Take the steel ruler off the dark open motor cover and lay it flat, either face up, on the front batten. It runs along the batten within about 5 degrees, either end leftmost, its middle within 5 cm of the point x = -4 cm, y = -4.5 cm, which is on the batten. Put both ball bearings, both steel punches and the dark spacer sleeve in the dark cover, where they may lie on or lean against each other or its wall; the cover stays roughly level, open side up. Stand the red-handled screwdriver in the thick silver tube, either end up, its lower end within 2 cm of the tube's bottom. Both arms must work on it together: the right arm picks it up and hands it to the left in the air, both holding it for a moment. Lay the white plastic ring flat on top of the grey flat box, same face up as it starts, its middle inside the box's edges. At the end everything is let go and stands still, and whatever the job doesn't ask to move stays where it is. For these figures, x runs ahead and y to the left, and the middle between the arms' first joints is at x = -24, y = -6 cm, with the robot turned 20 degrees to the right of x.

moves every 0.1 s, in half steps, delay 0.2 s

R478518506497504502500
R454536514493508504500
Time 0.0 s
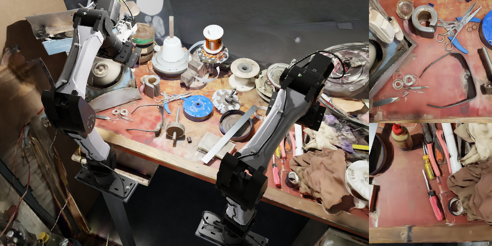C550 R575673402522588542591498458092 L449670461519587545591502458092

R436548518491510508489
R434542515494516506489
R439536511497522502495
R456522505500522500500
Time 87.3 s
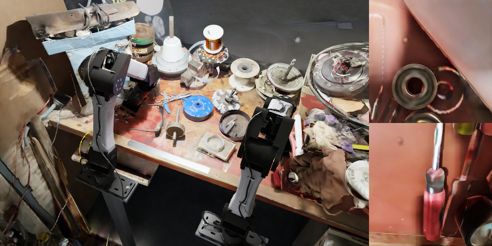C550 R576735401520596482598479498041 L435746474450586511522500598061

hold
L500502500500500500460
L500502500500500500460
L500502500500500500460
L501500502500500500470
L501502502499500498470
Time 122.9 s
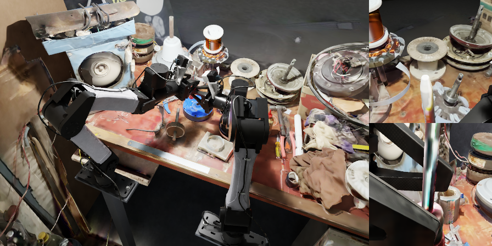C550 R503707467417507555555502583022 L506694466572523566568499427041

L508464509506498494460
L508468509506498494460
L508468509506498494483
L503472512504496495494
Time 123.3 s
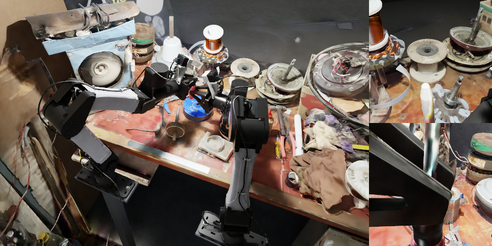C550 R503707468417507556556501583022 L506692466573522565567499426006

L503474512505496497494
L503474512505496497494
L504474510505496497494
L503474512505496497494
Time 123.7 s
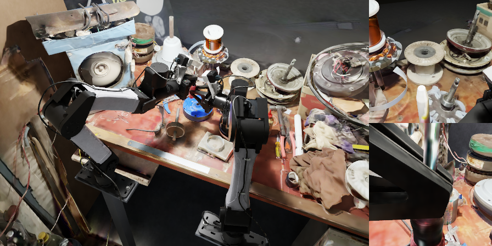C550 R503707468417507556556501583022 L506692466573522565567498426006

L503474512505496497494
L503474512505496497494
L503474512505496497494
L503474512505496497494
R498500497498498501524 L502474511505496497494
R498500497498498501524 L504474510505496497494
R499500498498498501519 L502474511505496497495
L502472511505496497495
L502472511505496497495
L502472511505496497495
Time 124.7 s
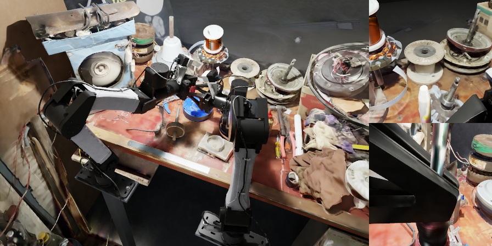C550 R503707467416507554555501584044 L507693466573522565567498426006

R524500490 L502472511505496497495
R545498477 L502472511505496497495
R569496474496498498500 L493472516505490497495
R589496474495496496500 L484476519504484495495
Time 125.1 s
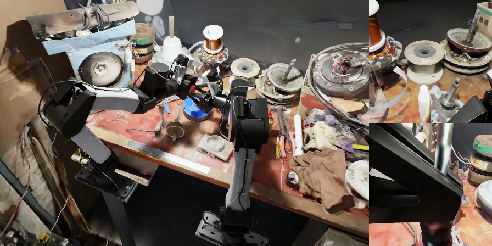C550 R503707467416507554554501584044 L507692466573522565567499426006

R589494474494492494500 L478488521502480496495
R585490481495486491500 L466492525501472497495
R580486489494482490500 L457492529501466495495
R574490487492482491500 L452492529500464493495
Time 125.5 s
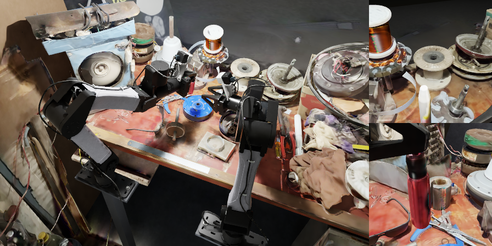C550 R519707465416510553553501585044 L505690469567520571573500431006

R563508480487482494500 L444494534499458491495
R553538472476482498500 L436494537499452491495
R531558470470486504500 L427494542500446488495
R514554466472490508500 L424496544500444488495
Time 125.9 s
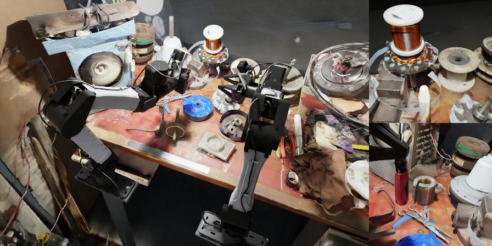C550 R531698469414515549548489587044 L499690474553519582584501445006

R500538462476494510500 L422496545500442488495
R495526468481496511500 L423496547502442487495
R499518479486498511500 L421490548503440486495
R500516484487498510500 L418482550505438485495
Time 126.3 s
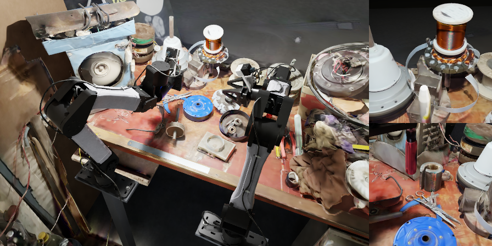C550 R533703467413519545545494589044 L491691479535519592594501465006

R501516486487498510500 L418478550507438484495
R502514487487498510500 L419480547507438484495
R503514489489500509500 L421488543505438485495
R502514492490500511500 L425494541504438488495
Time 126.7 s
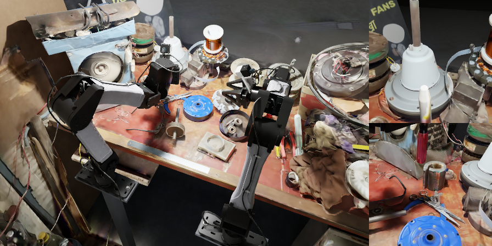C550 R532703465412519544544494590044 L481690487506517598600499494006

R502516492488500512500 L423500550503450489495
R502516492488500512500 L421506555500462493495
R504516491487500510500 L427510549500474496495
R504518491487500510500 L447518544500484496495
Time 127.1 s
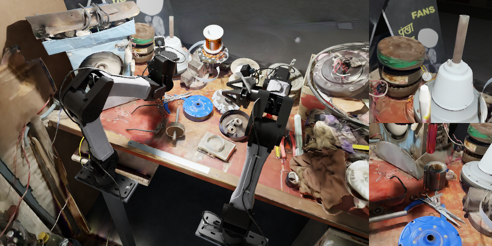C550 R532703465412519544544494590044 L473688495485515598599495516006

R504516491489500509500 L469522538501492495495
R504516491487500510500 L483520534501498495495
R502516492487500510500 L489514532503502493495
R502516492487500510500 L495500522505502492495
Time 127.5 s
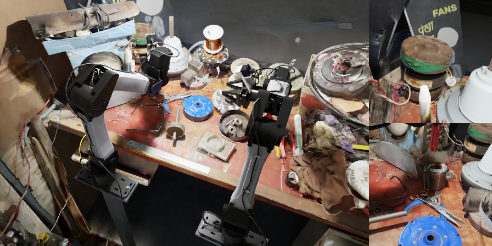C550 R532703465412519544543494590044 L464693502475517595596497526006

R504516491487500510500 L498500515506502491495
R504516491487500510500 L502504511506502494495
R502516492487500510500 L501510509504502495495
R503516493487500510500 L497518507
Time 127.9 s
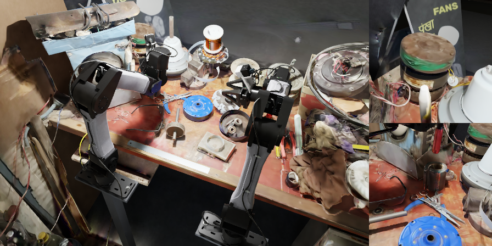C550 R532703465412519544543494590044 L463694504475516595596495526006

R505516492487500510500 L496520505
R503516493489500509500 L495522503
R503516493489500509500 L494522501
R503516493489500509500 L493520500
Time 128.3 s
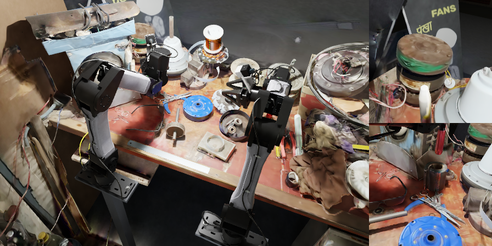C550 R532703465412519544543494590044 L464695505476515596597494525006

R503516493489500509500 L492520498
R503516493489500509500 L489520497
R503516493489500509500 L491520496
R503512493491500508500 L491522496
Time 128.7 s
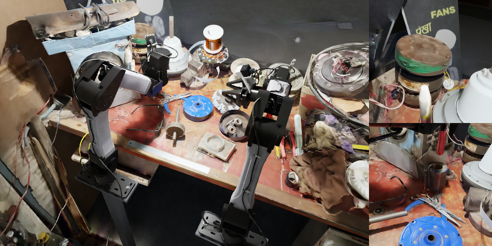C550 R532703465412519543543496590044 L464695506476514596596493525006

R504506495494500506500 L491522496
R502500496 L491522496
L491522496
L491522496
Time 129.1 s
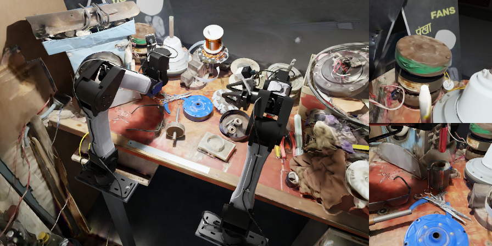C550 R533705464411518543544500590044 L464695506476514596596493525006

L493520497
L496512498
L500506500
hold
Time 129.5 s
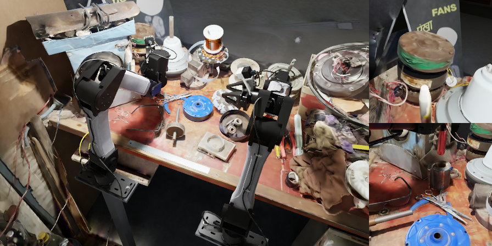C550 R533705464411518543543501590044 L463697505476515596597494525006

hold
hold
hold
L497510499
